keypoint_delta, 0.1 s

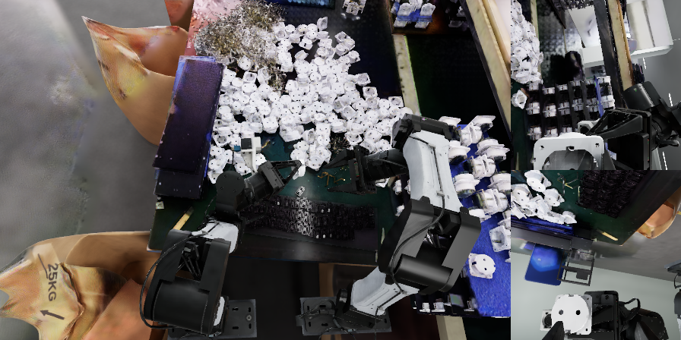R 179 714 316, -75 65 5, 7 16 -99, 53. L 96 699 341, 86 0 52, 9 -99 -14, 8. Camera 982, 0 90 43, 100 0 0

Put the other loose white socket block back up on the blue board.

R500500507484474508479478500 L500494495502498495503489496
